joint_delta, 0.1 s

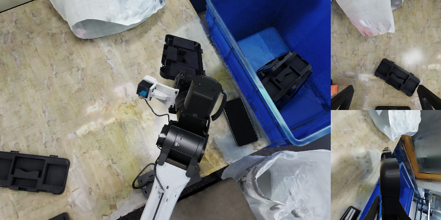R joints -47 40 50 -47 -21 -90, 203 -350 255, 77 -30 -57, 41 -46 79, 21. L joints 12 76 97 -85 6 10, 268 261 309, 46 0 -89, 1 -100 0, 95. Camera -5 -204 858, 24 -11 -96, -42 -91 0

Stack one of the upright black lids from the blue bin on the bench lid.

R650423438561522539479
